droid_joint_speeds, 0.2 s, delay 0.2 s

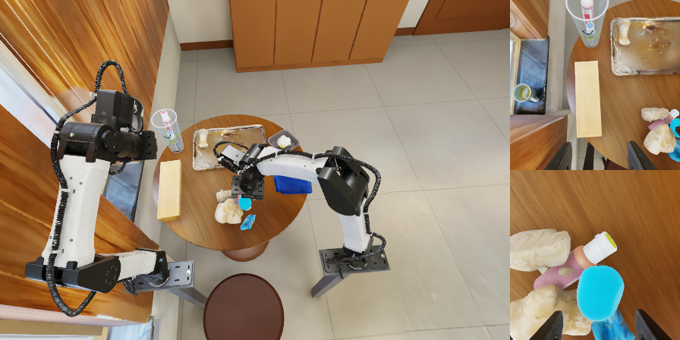R joints 55 112 85 -55 -4 59, 221 25 72, 3 16 -99, -7 -98 -16, 57. L joints -12 72 98 -83 -7 -11, 260 274 330, 55 1 -84, 1 -100 0, 43. Camera -193 2 900, 53 -2 -85, -7 -100 -3

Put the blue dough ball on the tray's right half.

[0.01, 0.05, -0.03, 0.08, 0.02, 0.04, 0.41, 0.00, 0.00, 0.00, 0.00, 0.00, 0.00, 0.53]
